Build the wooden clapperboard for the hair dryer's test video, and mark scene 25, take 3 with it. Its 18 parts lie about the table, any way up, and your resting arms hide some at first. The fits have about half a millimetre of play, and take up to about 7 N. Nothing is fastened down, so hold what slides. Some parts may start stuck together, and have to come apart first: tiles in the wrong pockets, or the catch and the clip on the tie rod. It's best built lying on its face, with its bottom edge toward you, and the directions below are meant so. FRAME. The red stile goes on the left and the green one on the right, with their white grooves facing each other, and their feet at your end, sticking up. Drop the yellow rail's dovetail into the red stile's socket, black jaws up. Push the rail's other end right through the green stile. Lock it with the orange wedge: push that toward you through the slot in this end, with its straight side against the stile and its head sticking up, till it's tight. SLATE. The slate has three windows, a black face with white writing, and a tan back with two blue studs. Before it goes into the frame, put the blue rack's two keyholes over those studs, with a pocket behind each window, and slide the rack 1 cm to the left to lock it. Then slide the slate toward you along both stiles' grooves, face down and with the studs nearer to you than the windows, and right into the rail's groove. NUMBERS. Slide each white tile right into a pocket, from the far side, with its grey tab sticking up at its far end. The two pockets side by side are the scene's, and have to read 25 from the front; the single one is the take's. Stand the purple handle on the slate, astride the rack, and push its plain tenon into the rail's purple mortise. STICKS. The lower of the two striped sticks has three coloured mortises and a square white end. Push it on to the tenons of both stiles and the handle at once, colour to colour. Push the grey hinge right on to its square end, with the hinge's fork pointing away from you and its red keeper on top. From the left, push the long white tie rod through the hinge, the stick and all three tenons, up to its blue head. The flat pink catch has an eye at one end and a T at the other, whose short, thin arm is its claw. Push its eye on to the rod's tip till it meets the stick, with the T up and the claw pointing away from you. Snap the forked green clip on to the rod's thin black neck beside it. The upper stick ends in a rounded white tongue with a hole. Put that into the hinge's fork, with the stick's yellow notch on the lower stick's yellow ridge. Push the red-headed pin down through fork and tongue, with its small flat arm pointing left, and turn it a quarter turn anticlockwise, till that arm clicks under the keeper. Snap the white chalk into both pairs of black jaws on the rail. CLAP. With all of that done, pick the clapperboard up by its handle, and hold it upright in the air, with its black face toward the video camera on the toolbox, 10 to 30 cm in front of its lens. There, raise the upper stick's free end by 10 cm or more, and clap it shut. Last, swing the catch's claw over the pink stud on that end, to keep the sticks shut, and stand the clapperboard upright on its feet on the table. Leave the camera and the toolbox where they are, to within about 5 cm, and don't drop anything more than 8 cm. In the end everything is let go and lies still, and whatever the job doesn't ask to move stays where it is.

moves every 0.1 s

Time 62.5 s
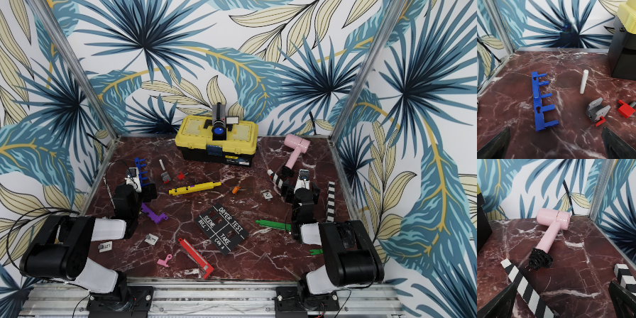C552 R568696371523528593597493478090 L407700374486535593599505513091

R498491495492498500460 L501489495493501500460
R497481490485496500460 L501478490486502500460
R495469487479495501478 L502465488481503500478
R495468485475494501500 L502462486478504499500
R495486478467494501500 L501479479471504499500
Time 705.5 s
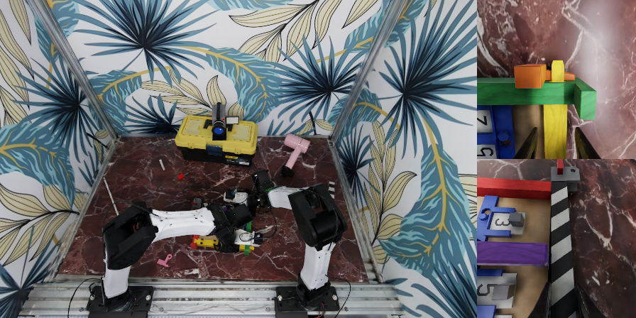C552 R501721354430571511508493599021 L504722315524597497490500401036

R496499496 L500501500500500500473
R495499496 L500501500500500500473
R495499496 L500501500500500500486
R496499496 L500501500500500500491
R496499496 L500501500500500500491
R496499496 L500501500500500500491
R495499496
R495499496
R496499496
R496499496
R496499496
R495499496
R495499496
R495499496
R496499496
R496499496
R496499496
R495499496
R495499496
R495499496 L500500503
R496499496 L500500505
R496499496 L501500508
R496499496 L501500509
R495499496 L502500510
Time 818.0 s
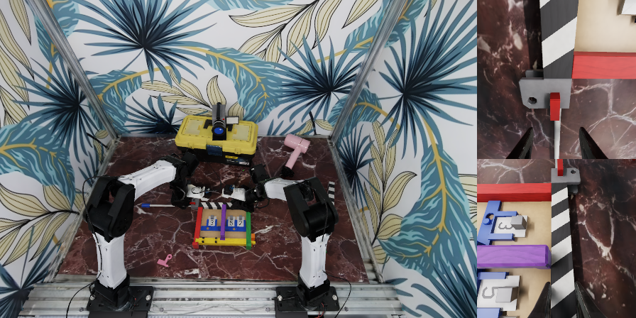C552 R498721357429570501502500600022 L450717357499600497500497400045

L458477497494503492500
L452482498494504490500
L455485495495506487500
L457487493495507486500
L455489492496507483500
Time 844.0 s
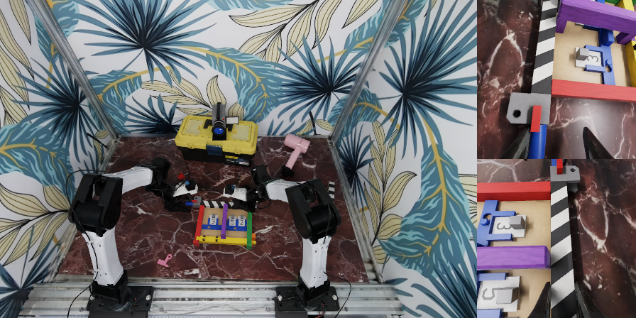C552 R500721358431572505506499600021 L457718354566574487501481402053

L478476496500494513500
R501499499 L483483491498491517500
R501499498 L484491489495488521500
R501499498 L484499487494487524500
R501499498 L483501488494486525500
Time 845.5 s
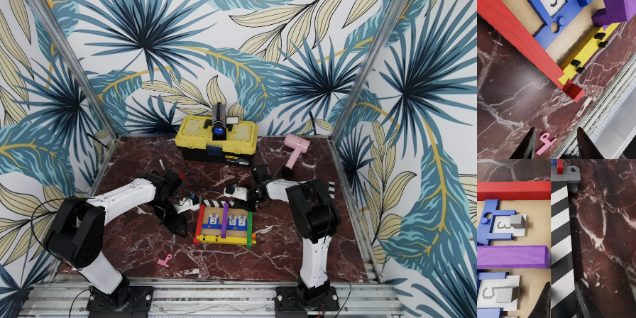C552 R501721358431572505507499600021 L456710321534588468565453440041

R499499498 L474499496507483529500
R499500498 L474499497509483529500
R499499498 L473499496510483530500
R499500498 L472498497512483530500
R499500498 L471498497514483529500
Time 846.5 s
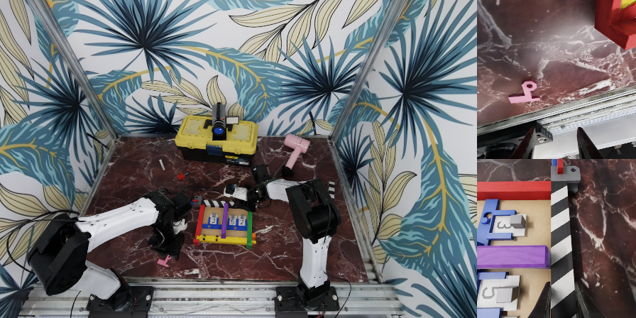C552 R501721358431572505506499600021 L448711301502594465595488473041

L486512524518501509500
L490510528518503507500
L492509531518504505500
L491510530518504505500
L491511529518505505500
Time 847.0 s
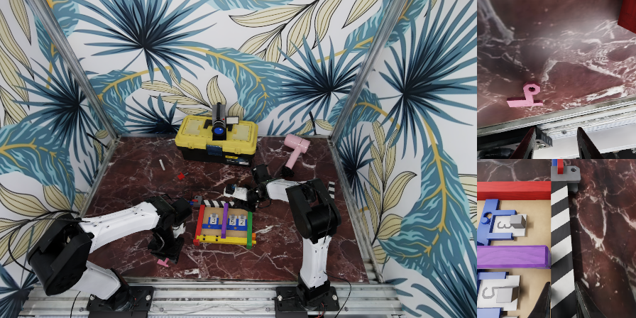C552 R501721358431572505506499600022 L447715300501594466596490475041

L491512529517505505500
L492512530517506505500
L492509530517505505500
L492507530517505505500
L491504530516505506500
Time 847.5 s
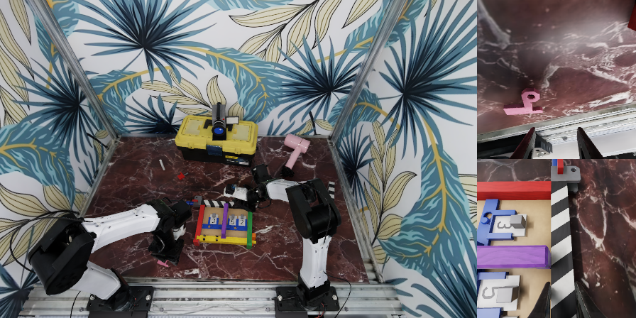C552 R501721358431572505506499600022 L447717300501594467596490476041

L491503530516506506500
L491503530516506506500
L491503530516506506500
L491502528515505506500
L491501524513505505500
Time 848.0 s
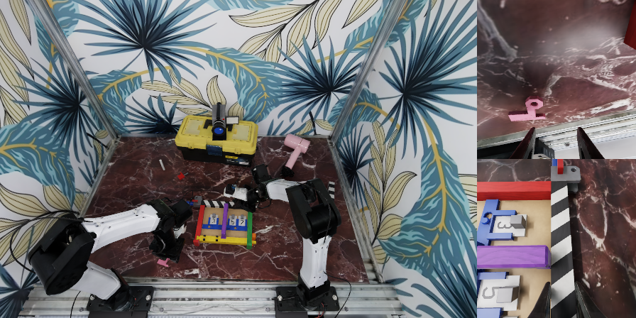C552 R501721358431572505506499600022 L447718302500596472596492474041

L492500520511504505500
L493499515508503505500
L494499511506502504500
L495499506504501503500
L495500502502500502500
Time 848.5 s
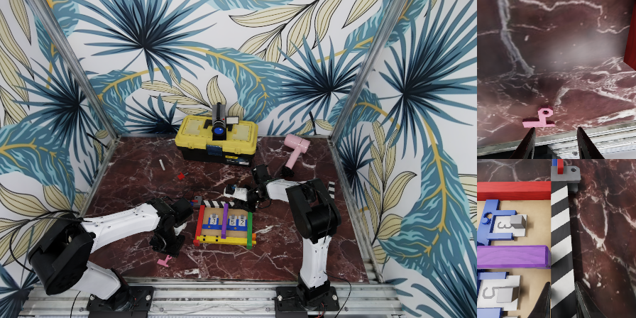C552 R501721358431572505506499600022 L446718307496598480595497470041

L497500500
hold
hold
hold
hold
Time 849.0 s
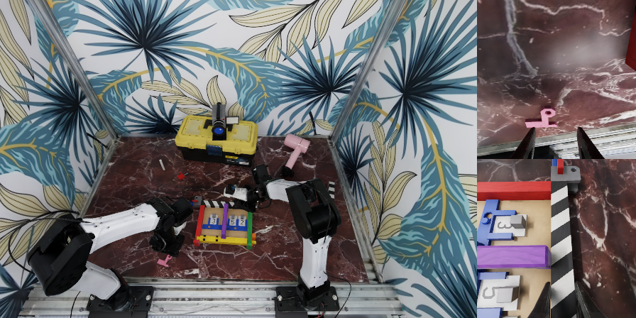C552 R501721358431572505506499600022 L446718307496598481595498469041

L499501498
L499501498
L499501498
L499501498
L499501498
L495506498499500501500
L492510498500501502500
L491511499
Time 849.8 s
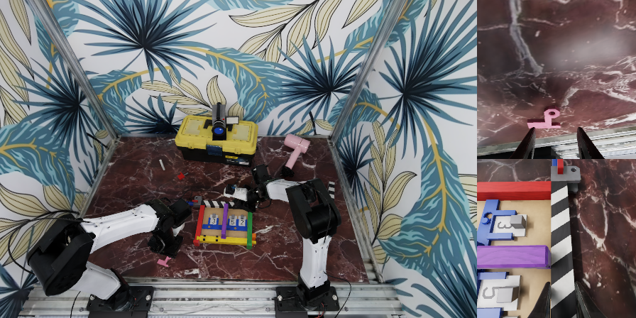C552 R501721358431572505506499600022 L444719306495598479596499470041

L496511500
L499510502
L500511502
L500511502
L500512501
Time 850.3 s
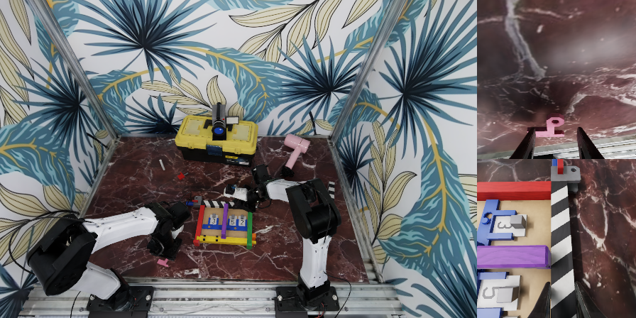C552 R501721358431572505506499600022 L443722305495598480595498470041

L500511501
L500509501
L500506502
L500505502
L499504501
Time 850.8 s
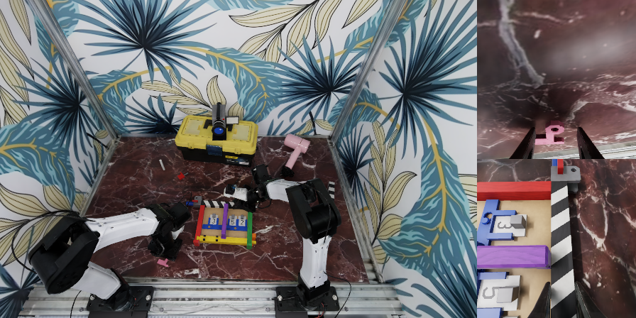C552 R501721358431572505506499600022 L443724305496598481595498470041

L499504500
L499503500
L500502500
hold
L500501500499500501468
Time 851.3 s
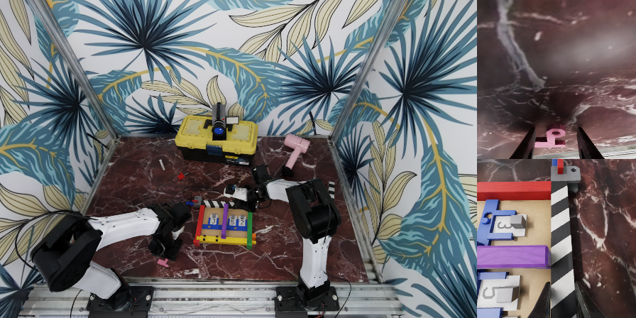C552 R501721358431572505506499600022 L443725306495598481595499470033

L500501500499500501468
L500501500499500500484
L501501500500500500493
L501501500500500500493
L501501500500500500493
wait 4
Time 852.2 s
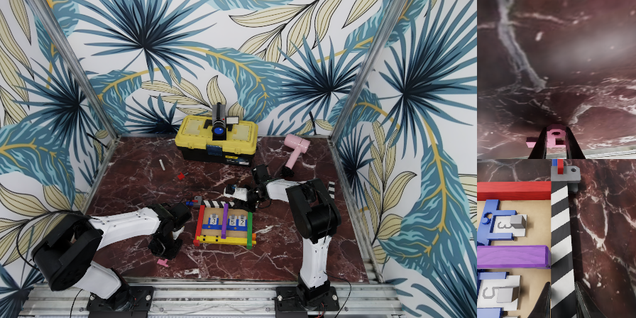C552 R501721358430572505506499600022 L442725306494598480595500469017

R500499500500500500516 L502487502500498500490
R500499500500500500516 L503472504499497499490
R502499501500500500512 L509469513499489496490
R505502501 L516470521499482493490
R510499500 L518478524497476491490
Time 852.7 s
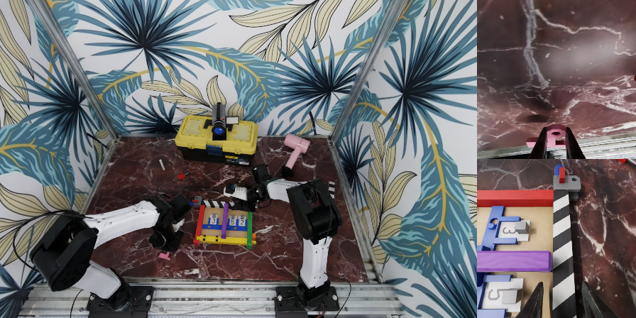C552 R500719357428570504505499600036 L445719311499598481597497478017

R515495500500501497500 L521484523495474491490
R521488499499501497500 L522488523493473490490
R525485497499500496500 L524488525493472489490
R517484495495506496500 L526487529494471488490
R508483495491512495500 L527486532494471487490
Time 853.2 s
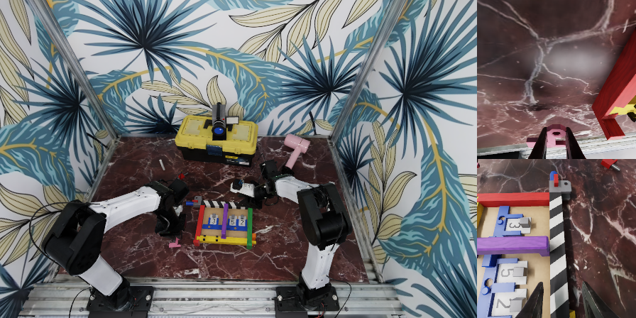C552 R506712358428569508509499600036 L451716322515596477599487509017

R499484497488517496500 L528486534494472486490
R494489497486522495500 L528486536494472485490
R492494498484525495500 L529485538493473485490
R493497500484527495500 L529484540493473484490
R495499502485529496485 L529483543492473484490
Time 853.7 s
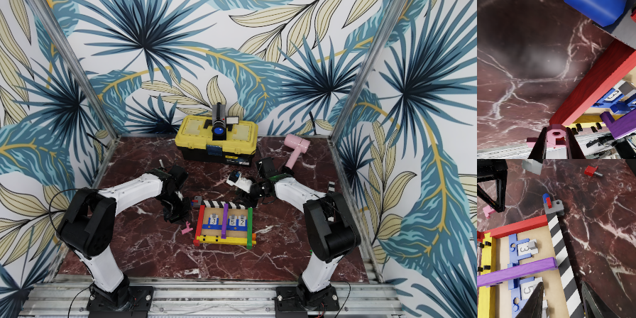C552 R502703356429569513530513595033 L459714335535591478588476541017

R495500503486530497485 L529483544491474483490
R495500504487530499491 L528482545491475483490
R494499507488529500500 L527482545490476482490
R498502509492523499500 L521483532492482486490
R497502510493523500500 L520483533492482485490
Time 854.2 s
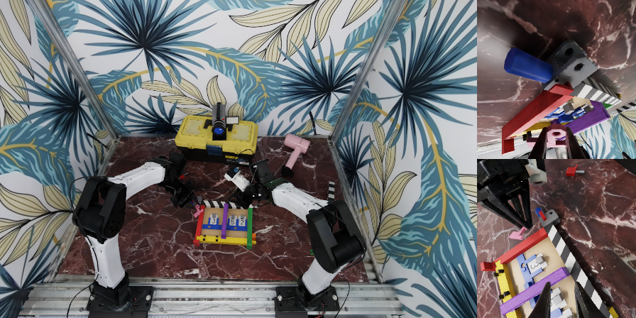C552 R498700355431570521553528580021 L467712351553583482570470565017

R497502509492524501500 L521482536491482484490
R497502507494520500500 L518483533492485486490
R496499509495521502500 L518482537491485485490
R496499510495522503500 L519481538490484484490
R497501509496520502500 L517481533491486485490
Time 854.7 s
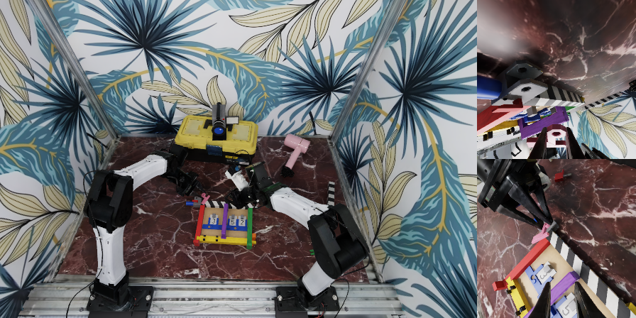C552 R495699354432569527565539565021 L472710364566574486553468579017

R495499510495522504500 L512484520493490489490
R494498510494524506500 L508485509495494492490
R493497510493526508500 L507486506497497494490
R492496510493527509500 L506487505498498494490
R492496512493527511500 L506488505499498495490
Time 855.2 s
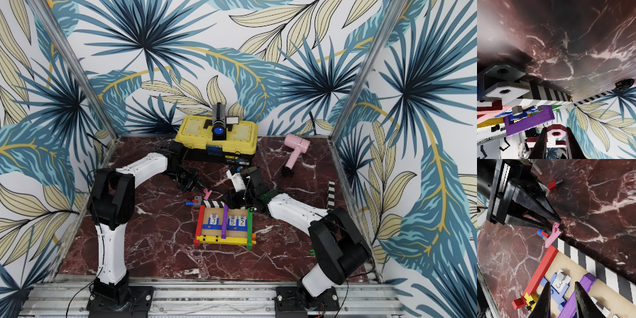C552 R491698353432565534573552544021 L473709367570571487547469583017

R492496512493528512500 L505490504498498495490
R492496513493527513500 L504491503499498496490
R492495513493527514500 L502493503499499497490
R492495513493527515500 L500497501
R492496513493526516500
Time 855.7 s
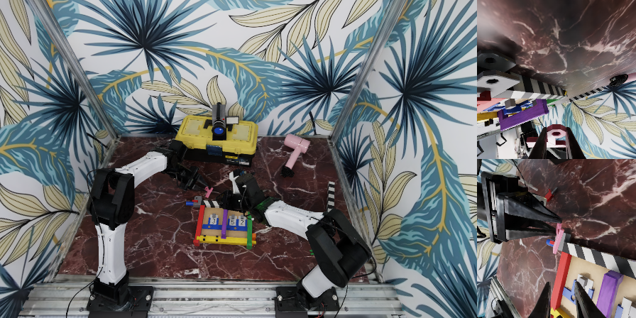C552 R487698351431560542570569517021 L474706368573567487544468584017

R490499516494524515500
R488501519496522514500
R489504520498519510500
R492511519499515505500
R496513518500512502500
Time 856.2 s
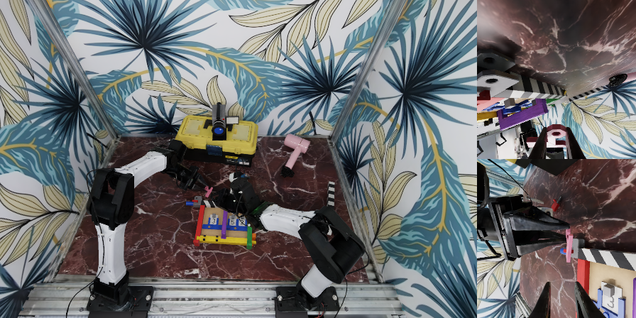C552 R482697353430552548560580501021 L474706368573567487544468584017

R497513518501510500500
R496512518502508499500
R495511518502508498500
R494508518503507498500
R494504518504507498500
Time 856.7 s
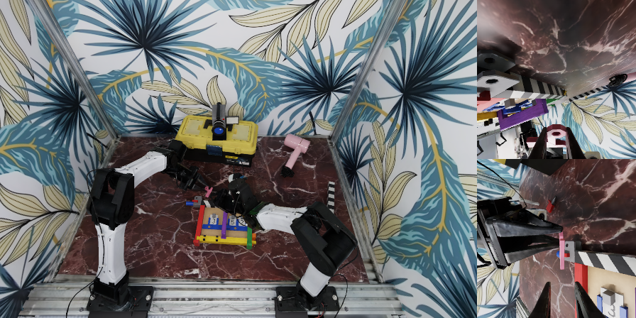C552 R481700355431553549560580498021 L474706368573567487544468584017

R496502516505507499500
R498502515504507498500
R499503514504507498500
R499504514503506498500
R499504513504506498500
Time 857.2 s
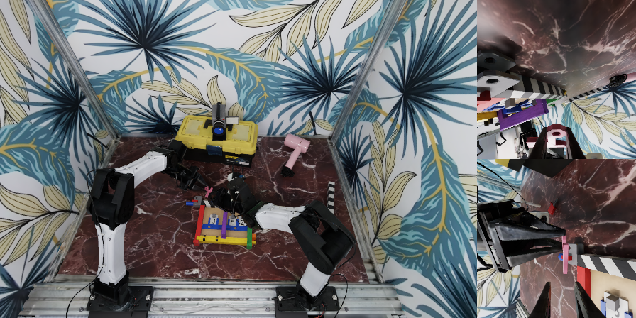C552 R480700356431552550560580498021 L474706368573567487544468584017

R500503512503506498500
R502501509503505498500
R502498507502504499500
R502498505
hold
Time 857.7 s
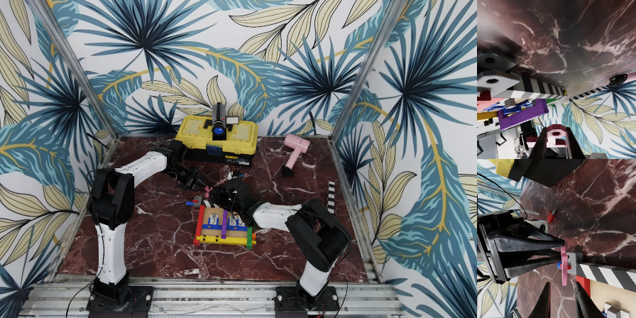C552 R480700359435552555561579498021 L474706368573567487544468584017

hold
R500502499
R500502499
R500502499
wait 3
R496504501500499501500
R494507502
R492508503
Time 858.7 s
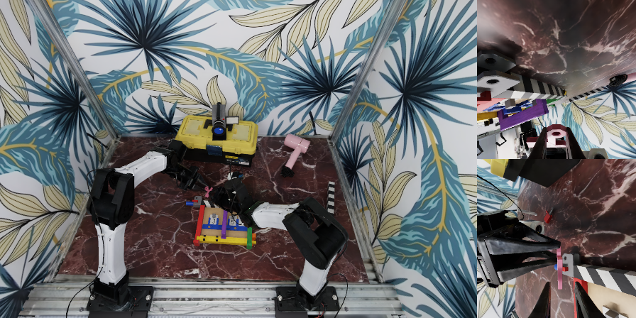C552 R480703360435553555562579497021 L474706368573567487544468584017

R493503502
R492498503502499503500
R491496504502499503500
R491498505
R490500505
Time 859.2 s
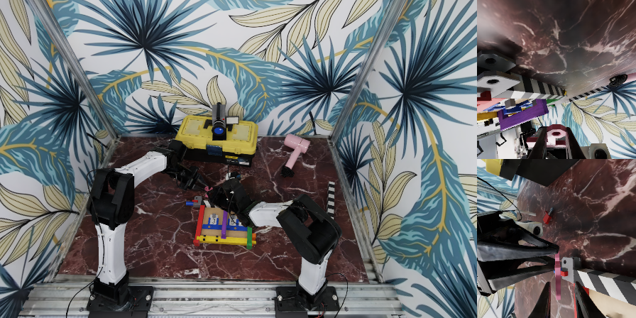C552 R477705361435552555561579497021 L474706368573567487544468584017

R492500503
R494499501
R496498500
R497497500
R497497499
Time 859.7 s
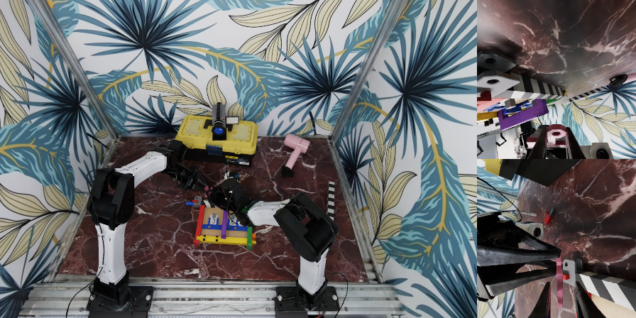C552 R476705362434552555561580497021 L474706368573567487544468584017

R497498499501499501479
R498498499500499501479
R499499499500499500493
hold
hold
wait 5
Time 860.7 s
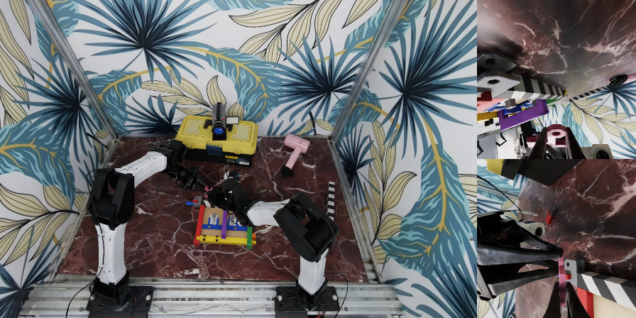C552 R476705362434551555560580498004 L474706368573568487544469584017

L500500500500500500519
L500500500500500500519
L499499500500500500514
L498498500
L493493501
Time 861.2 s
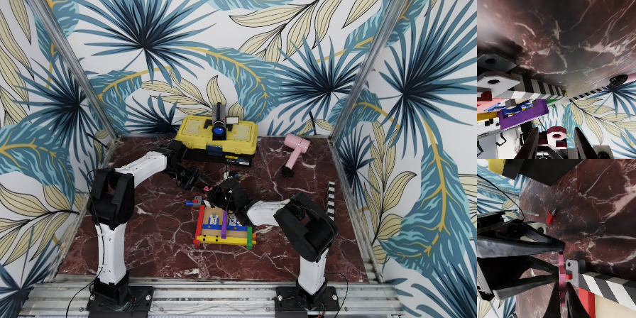C552 R476705362434551555560580498004 L474706368573568487544469584035

L489489502
L483483504
L482479506
L484477505
L490481502
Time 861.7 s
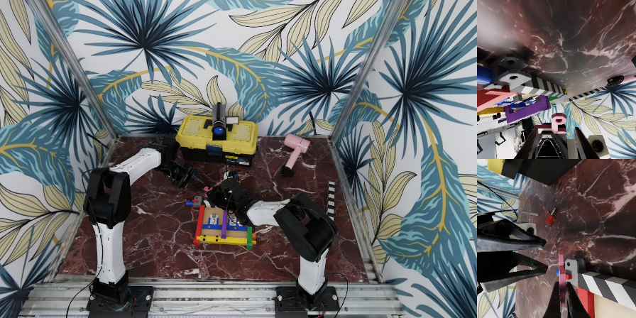C552 R476705362434551555560580498004 L468703369572568487544470585035

L493482500
L494482501
L493480503503501498500
L492480504503500498500
L493481504503500498500
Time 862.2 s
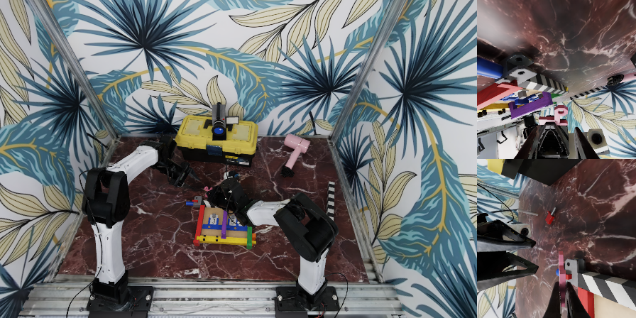C552 R476705362434551555560580498004 L465701369572568486545471585035

L493480503
L495480503503500498500
L497482503
L499484502
L500484502502500498500
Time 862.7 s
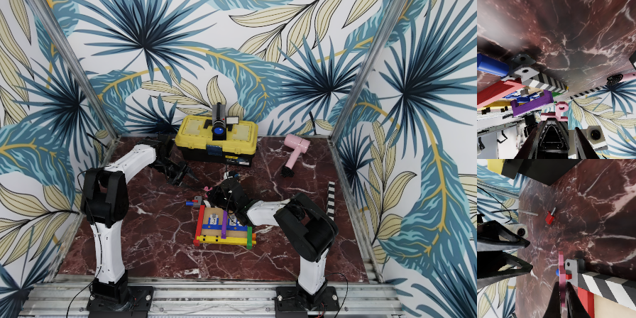C552 R476705362434551555560580498004 L464700369572568485545471585035

L500484503503500498500
L500484503503500498500
L500487502503500498500
L500489501
L501491500
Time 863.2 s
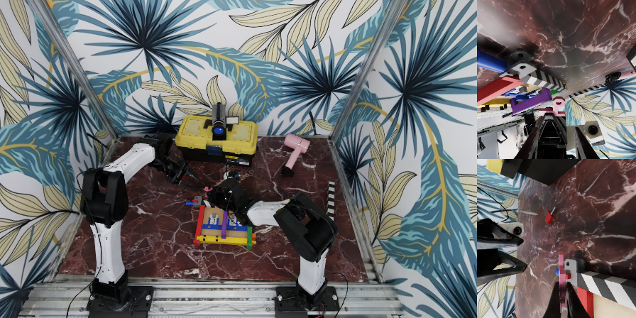C552 R476705362434552554560580498004 L464698369572568486545470584035

L501492501
L501495501
L500498501
hold
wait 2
R515497501499501494497
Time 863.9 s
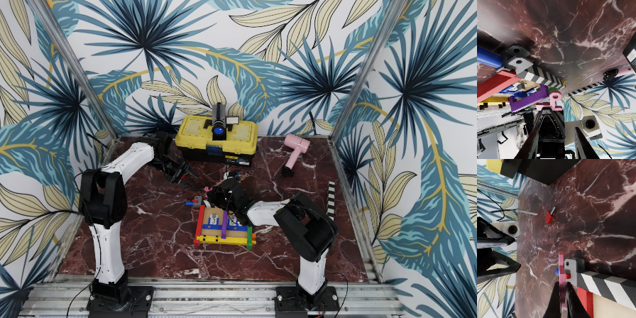C552 R476705362434552554561579498004 L464696370573567487544468584035

R530495502497502488497
R532494502497502487497
R539496503496502484497
R542502501494501480497
R536503501494501482497
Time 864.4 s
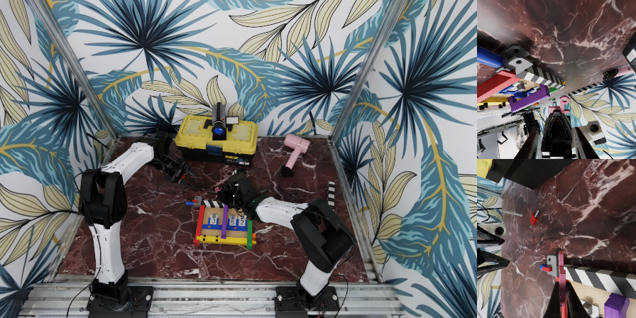C552 R488703361444564552573569494004 L464696370573567487544468584035

R539500501494501481497
R542500499493500479497
R536501499494500482497
R540502498493500481497
R544504495491499479497
